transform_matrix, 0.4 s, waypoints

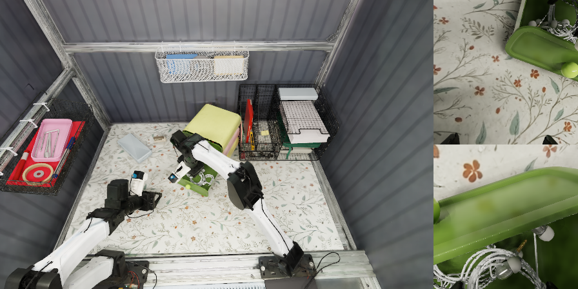R 394 62 66, 18 13 -97, 68 70 22, 61. L 267 209 80, 61 -42 -67, -28 -91 32, 61. Camera -115 -48 877, 63 -2 -78, -3 -100 0
right matrix: -0.710 0.680 0.182 0.394 0.703 0.699 0.132 0.062 -0.038 0.222 -0.974 0.066; gripper: 0.061
left matrix: 0.736 -0.284 0.614 0.267 0.005 -0.905 -0.425 0.209 0.677 0.316 -0.665 0.080; gripper: 0.061

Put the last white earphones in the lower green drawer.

right matrix: -0.711 0.682 0.174 0.390 0.702 0.703 0.114 0.058 -0.044 0.203 -0.978 0.067; gripper: 0.077
left matrix: 0.736 -0.285 0.614 0.267 0.004 -0.905 -0.425 0.209 0.677 0.316 -0.665 0.080
